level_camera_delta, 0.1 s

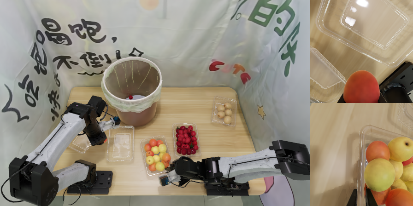R 69 861 190, -62 76 20, -25 -44 86, 13. L -243 781 305, 0 100 -2, 55 -2 -83, 33. Camera 898, 1 84 54, 100 -1 0

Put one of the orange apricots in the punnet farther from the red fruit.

R502502500500500498497 L462501513502509500495
